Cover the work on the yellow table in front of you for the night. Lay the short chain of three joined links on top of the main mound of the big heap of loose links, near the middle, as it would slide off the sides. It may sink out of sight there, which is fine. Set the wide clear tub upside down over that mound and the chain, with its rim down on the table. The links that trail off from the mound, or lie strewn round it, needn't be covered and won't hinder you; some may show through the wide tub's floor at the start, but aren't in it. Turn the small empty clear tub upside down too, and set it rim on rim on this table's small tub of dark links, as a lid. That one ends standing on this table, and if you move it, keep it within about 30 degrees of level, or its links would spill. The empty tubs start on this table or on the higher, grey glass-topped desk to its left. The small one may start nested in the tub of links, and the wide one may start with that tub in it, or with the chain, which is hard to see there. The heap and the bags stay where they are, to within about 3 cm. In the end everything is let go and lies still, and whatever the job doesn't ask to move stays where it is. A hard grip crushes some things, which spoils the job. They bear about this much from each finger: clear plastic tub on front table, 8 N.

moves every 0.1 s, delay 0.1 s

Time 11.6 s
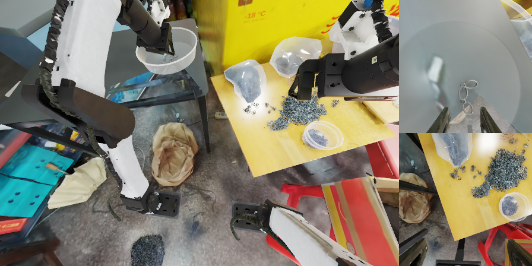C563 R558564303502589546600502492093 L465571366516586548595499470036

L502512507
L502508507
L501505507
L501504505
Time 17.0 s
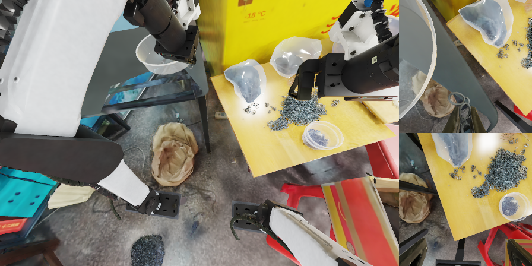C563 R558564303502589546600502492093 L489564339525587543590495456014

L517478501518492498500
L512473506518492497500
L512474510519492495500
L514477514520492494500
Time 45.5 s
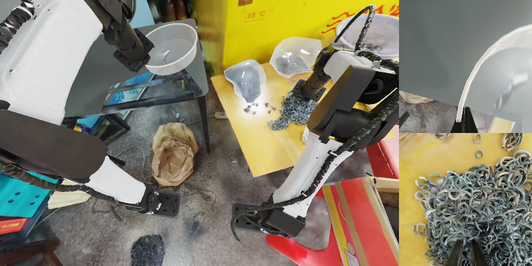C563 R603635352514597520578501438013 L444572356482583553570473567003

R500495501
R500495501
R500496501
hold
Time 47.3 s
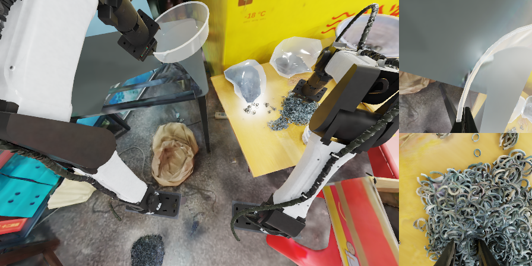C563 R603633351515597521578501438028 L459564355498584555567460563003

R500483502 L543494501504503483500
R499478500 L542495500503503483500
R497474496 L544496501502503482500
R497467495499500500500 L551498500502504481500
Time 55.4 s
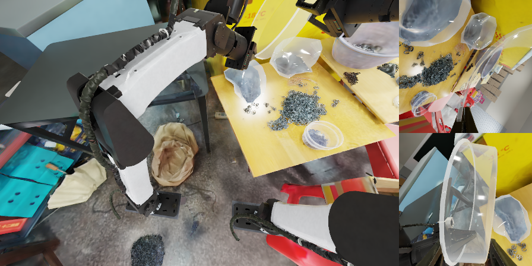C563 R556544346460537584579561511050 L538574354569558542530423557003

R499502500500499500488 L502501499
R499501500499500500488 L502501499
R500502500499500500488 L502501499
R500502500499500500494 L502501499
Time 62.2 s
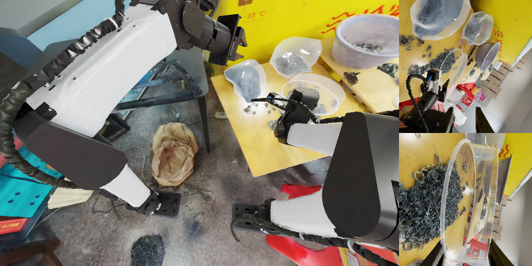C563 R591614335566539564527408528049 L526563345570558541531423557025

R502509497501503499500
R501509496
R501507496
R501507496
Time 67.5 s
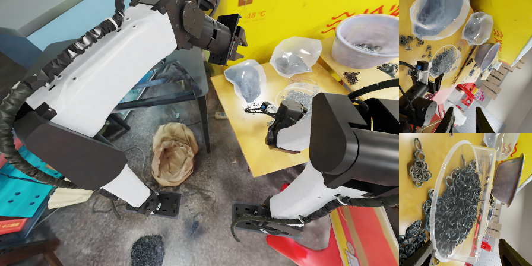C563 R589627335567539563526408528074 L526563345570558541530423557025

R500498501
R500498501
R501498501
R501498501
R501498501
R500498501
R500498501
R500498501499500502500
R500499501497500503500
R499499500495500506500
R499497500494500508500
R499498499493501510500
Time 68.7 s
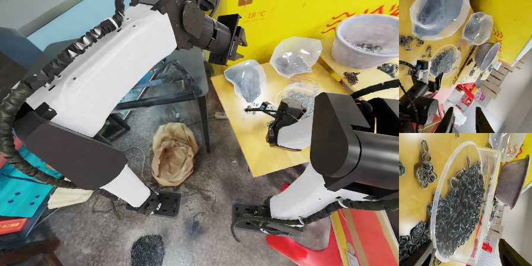C563 R589627336565544562529410533074 L526563345570558541530423557025

R499502497491501511500
R499508494489501512500
R498511492487501513500
R498510492487501513500
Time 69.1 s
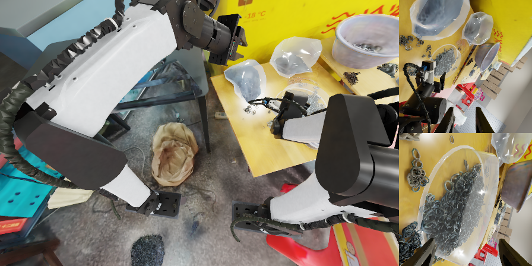C563 R589626337560555557538417540074 L526563345570558541530423557025

R497509492488500513500
R493503488488500513500
R489497483488500513500
R484484478489501512500
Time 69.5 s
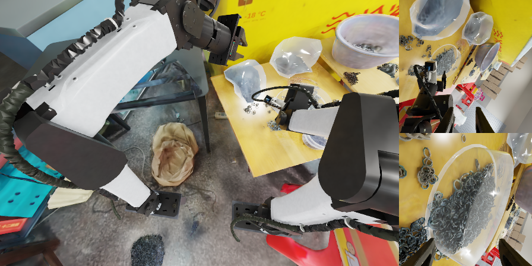C563 R589627336555566552546425547074 L526563345570558541530423557025

R481475473490503512500
R484483477492503510500
R494493475494509512500
R501503474494514515500
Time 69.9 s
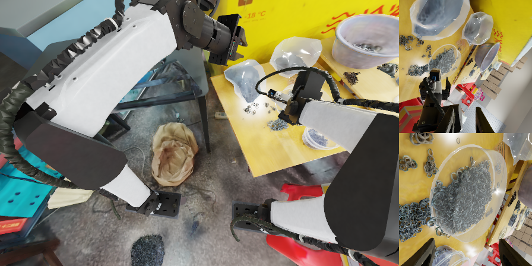C563 R586617332551571548553430548074 L526563345570558541530423557025

R506504472495518518494
R511498473497521519494
R511497473499522519488 L508504495504502500540
R509498473499523520488 L516508491508504499540
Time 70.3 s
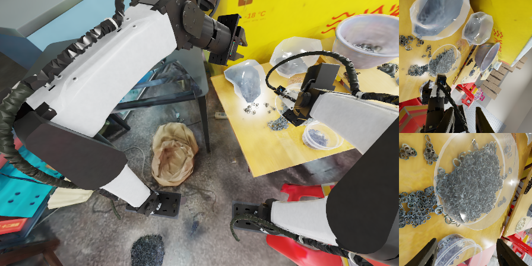C563 R591616325546581537573442536062 L526565345570558541530423556054

R507500473498522520488 L526513485514507498522
R507500475498521520488 L536511481520510497500
R503503479498516516488 L533501486519510496500
R502507479497516517488 L533497489522510494500
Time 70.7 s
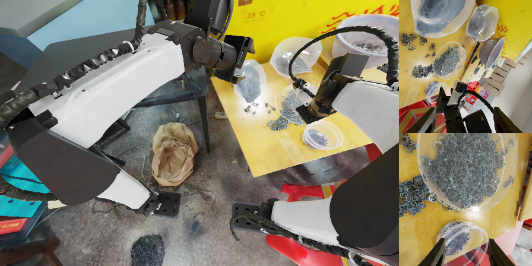C563 R596612320542585531585451519045 L533574338573556539535420548065

R502510478496516518488 L533497490525510493500
R502508482496514515488 L527498491521508495500
R503507481497515516488 L531500488522509495500
R503507480497516518493 L534499487524510494500
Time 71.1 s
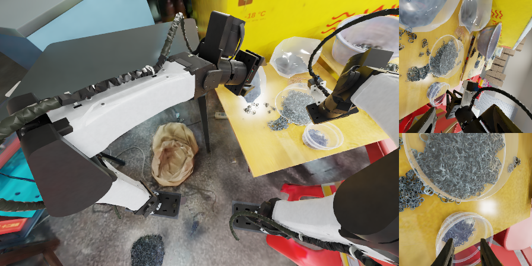C563 R599612316535590525592462507028 L541577334579546541535412532065

R501508483497513515500 L526501490520508495500
R503508481497515516500 L528504488521509495500
R501508480496516518500 L531505489524510494500
R500507484497513516500 L526507492520508496500
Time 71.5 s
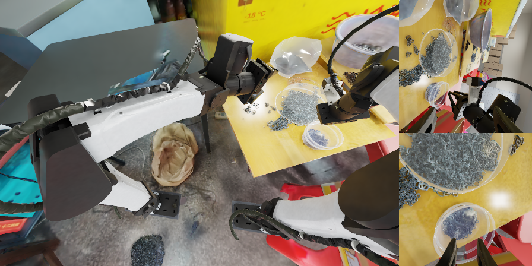C563 R602612312527594521596474493025 L547580330584535541533406513065

R503507482497515517500 L530515488520510496500
R502508479497516519500 L531519487522510496500
R505507478497519521500 L534526483525512496500
R506507476497521522500 L536530481526513496500
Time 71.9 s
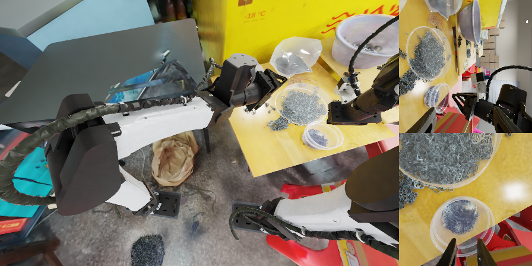C563 R608611308519597518596486476025 L555587325589526538531405494065

R503508476497521523500 L535528481527514495500
R501508477498520524500 L534524481528514493500
R500508478498520524500 L532522479528515493500
R499508479498518523500 L529520479527514493500
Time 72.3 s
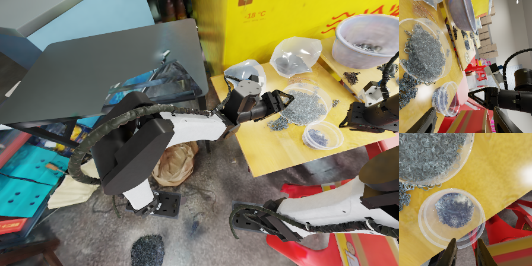C563 R614612302506598517590502456025 L564598321593517532526408471065

R495507483498514520500 L522514481523512494500
R495508483498514520500 L518511483520510495500
R495507484498514520500 L516510485517509495500
R497507485498513519500 L515511486515509496500
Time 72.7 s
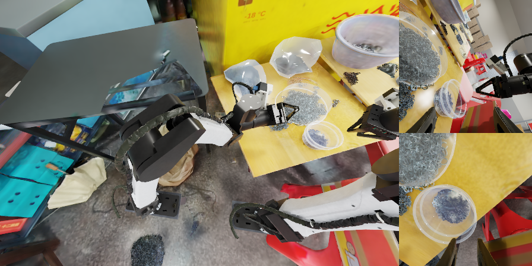C563 R618612298496598518581514443025 L569603318596508526519414453065

R494511487498510516500 L513511487511507498500
R489513491498507514500 L511507489509506498500
R487514493498505512500 L511501491508505498500
R488515494498504511500 L511503491507505498500
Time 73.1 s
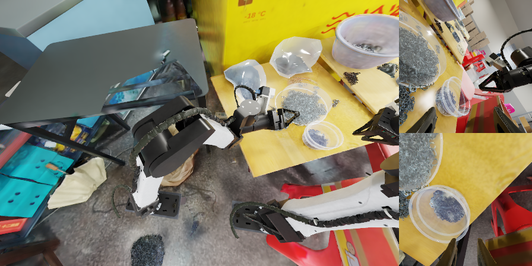C563 R619613296490598519575520437025 L570605316597505523517417447065

R489515494498503510500 L510506492506505499500
R489517494498502509500 L509506493505504499500
R489518494498502508500 L509505493504504499500
R489517495497501508500 L509503494504503499500
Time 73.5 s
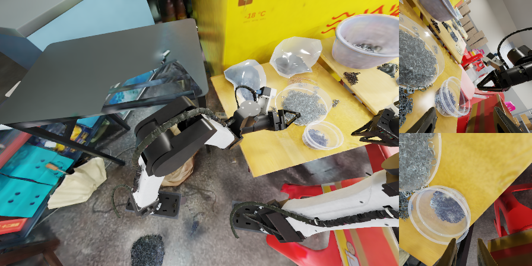C563 R619615295488597520573522436025 L570606315597504522516418445065

R490514495498501508500 L508503494503503499500
R490511495498501507500 L508504494503503499500
R490510495498501507500 L507504494502503500500
R490510495498501507500 L504503496
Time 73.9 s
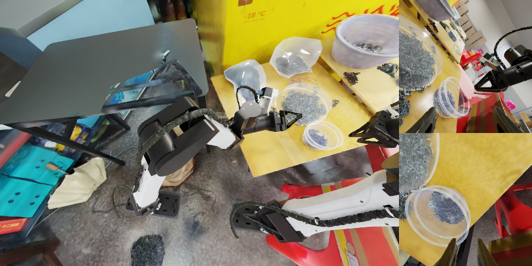C563 R619616295488597520573522435025 L572607314598503519514419443065

R489510495498501507500 L502500499
R490509495498501507500
R492506496498501505500
R495502497498500503500
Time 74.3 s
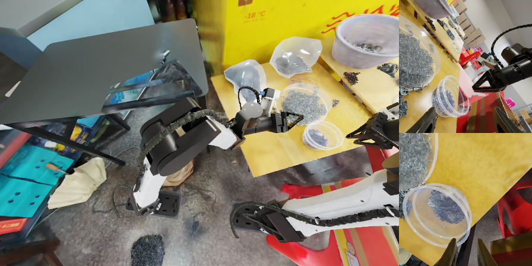C563 R618619295483597519571525434025 L572606314598503519513419442065

R497500498
R498499499
hold
hold
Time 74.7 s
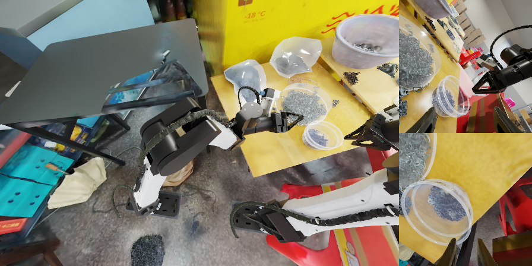C563 R617619294482597518571525434025 L573607314598503519513419442065

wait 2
R500506502500500498500
R500512503499500497500
R501512502499500497500
R503510504500500495500
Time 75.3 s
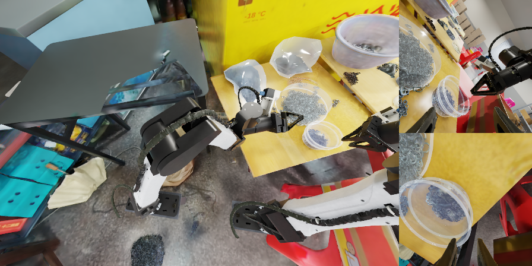C563 R615622293481597517570525433025 L573607314598503519513419442065

R504509505500500495500
R503510505500499495500
R504507505500499495500
R504507505501499496500
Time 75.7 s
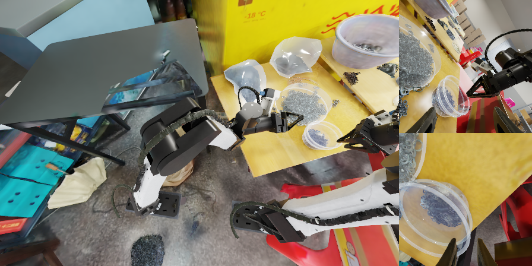C563 R615625294482597516570524433025 L573607314598503519513419442065

R503507505500500496500
R503507504500500497500
R502506504500500497500
R502506504500499497500
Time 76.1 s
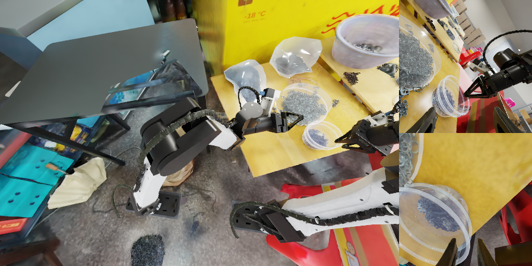C563 R615627294483597517570524433025 L573607314598503519513419442065

R502505503
R502503503
R503502503
R502502502
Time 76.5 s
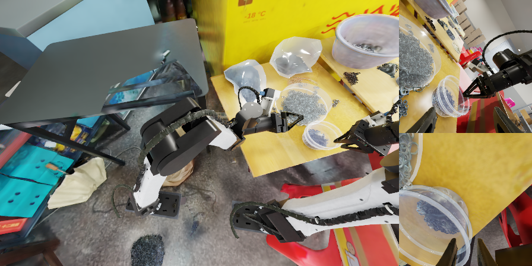C563 R615628295484597517571524433025 L573607314598503519513419442065

R502502502
R501502502
hold
hold
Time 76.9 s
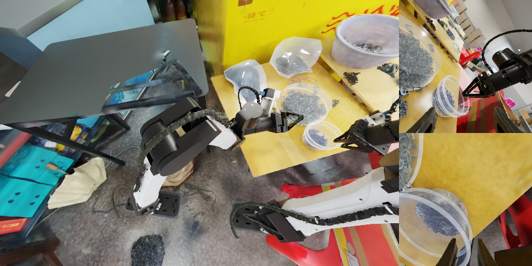C563 R616628295485597517572522434025 L573607314598503519513419442065

hold
hold
hold
hold
R500500499500500500482
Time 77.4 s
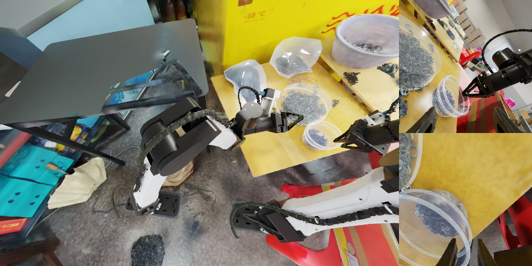C563 R616628295485598517572522434025 L573607314598503519513419443065

R500500499500500500482
R500500500500500500492
hold
hold
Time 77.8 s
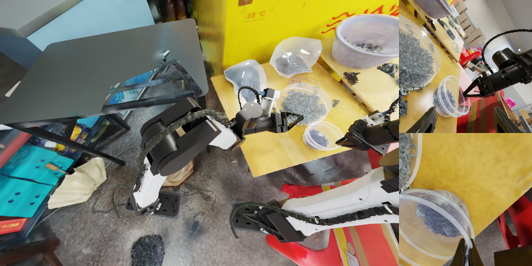C563 R616628295485598516572522434006 L573607314598503519513419443065

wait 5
R500499500503500503500
R500499500507500507500
R499498501512500512500
R498497502516500517500
R497496503518499519500
R495495505520498520500
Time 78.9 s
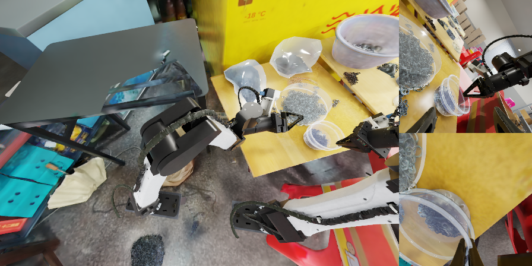C563 R617629295474593527567537435006 L573607314598503519513419443065

R493482507518498517500
R491470507516498515500
R485460512515501513500
R480456516515505513500
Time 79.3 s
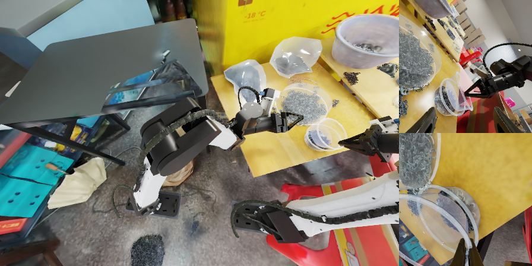C563 R616624297461583540560556442006 L573607314598503519513419443065

R472466520515509515500
R470470523516513516500
R477474519514511512500
R483475522514511509500
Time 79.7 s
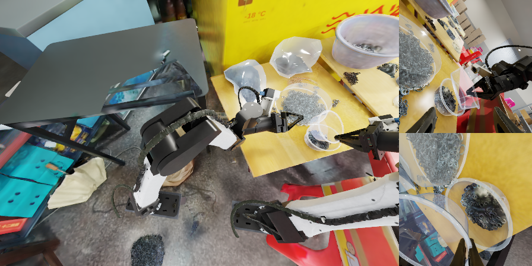C563 R608622299454573550545568442006 L573607314598503519513419443065

R486477523514510507500
R485478522514510507500
R489478519513508505500
R493478517512507503500
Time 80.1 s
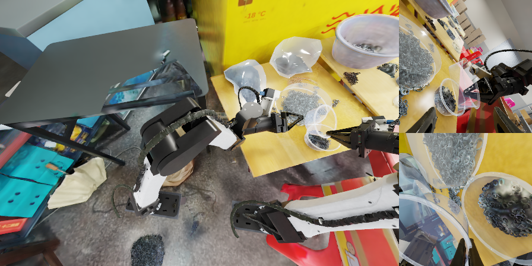C563 R603621304453566559534575443006 L573607314598503519513419443065

R495478515511506502500
R494479514510506503500
R494479514510506503500
R495480512509504502500
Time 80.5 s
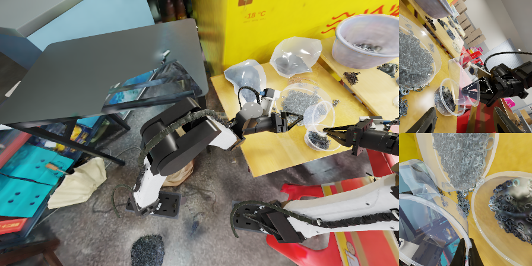C563 R601620306454561564528579445006 L573607314598503519513419443065

R495480512509504501500
R495480511509504501500
R495481509509503500500
R498481508508502499500
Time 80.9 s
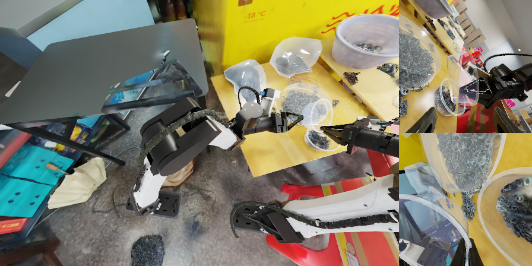C563 R599620308454558567523581446006 L573607314598503519513419443065

R500482507507501499500
R500482506506500499500
R499482505506500499500
R499483505506500499500
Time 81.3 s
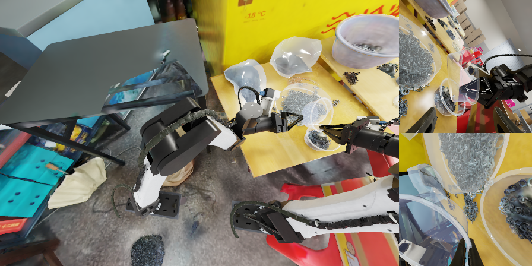C563 R599619308455557569523582447006 L573607314598503519513419443065

R500484505505500498500
R500488503504500499500
R500494502
R501498501
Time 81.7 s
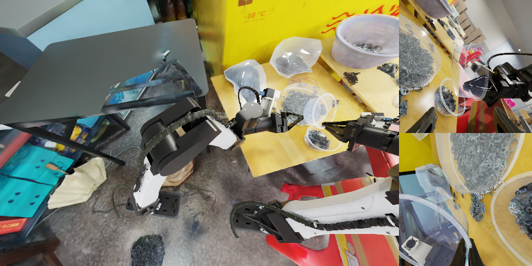C563 R599615310455554571523584451006 L573607314598503519513419443065

hold
hold
hold
hold
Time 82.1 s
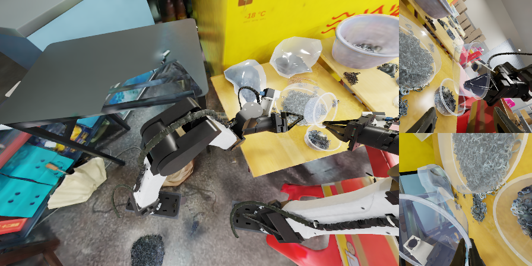C563 R599615310456554572524584452006 L573607314598503519513419443065

hold
R500502499
R500502499 L505498500502500500500
R500502499 L510496499504500501500
L516494499507501502500
R500502499 L518494497508501503500
L517497497508501503500
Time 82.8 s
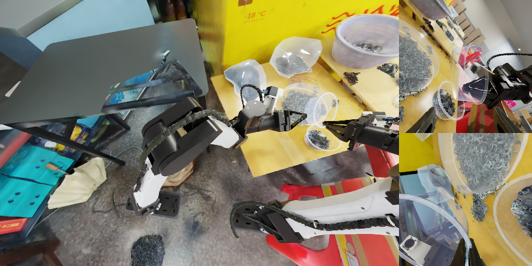C563 R599614310455554572524584452006 L576604314598502518513421440065

R500502499 L514502498506500503500
L512505500504500503500
L511505500503500503500
L509503500502500502500
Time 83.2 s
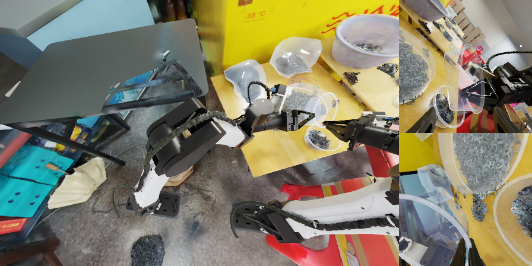C563 R599614310455554572524584452006 L580604314598503518514424437065

L509501499
L509502499
L508502499
L506502498
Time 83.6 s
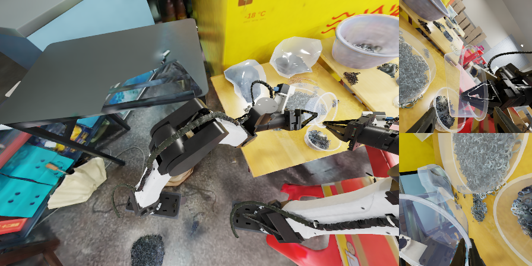C563 R599614310455554572524584452006 L582605315598504518514424437065

L505501498
L504500498
L504500498
L503500498
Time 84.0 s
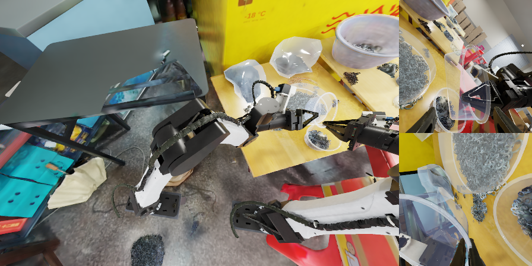C563 R599614310455554572524584452006 L583605315598504518515424437065

L503501498
L502500498
hold
hold
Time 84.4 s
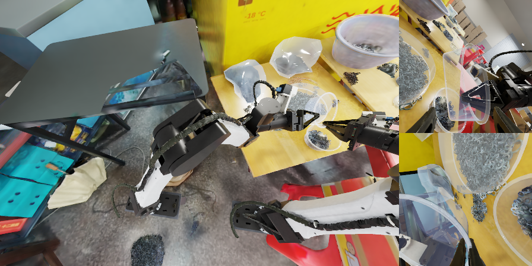C563 R599614310455554572524584452006 L583605314598504518515425436065

hold
hold
L501497501
L501495501
L501496501
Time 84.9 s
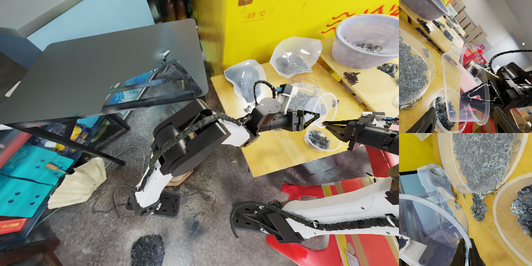C563 R599615310455554572524584451006 L584605314598504518515425436065

L500497500
L500498500
L499497500
L499497500
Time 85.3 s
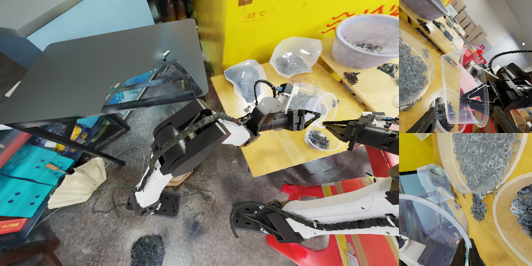C563 R599615310455554571524584451006 L584605314598505518515425436065

L500497500
L500497500
L500497500
L500497500
L500497500
L500497500
L499497500
L500497500
L500497500501500500477
L500497500501500500477
L500497500501500500487
L499497501
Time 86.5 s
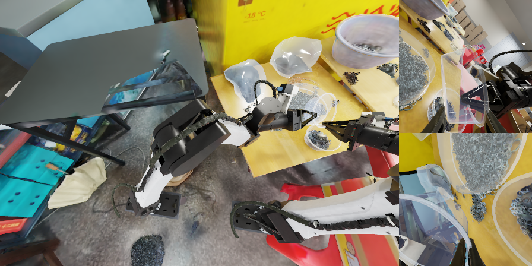C563 R599615310455554571524584451006 L584605314598505518515425436044

L499497501
L499497501
L500497500
L500497500
L499497500
L499497501
L499498500
L500498500
L500498500
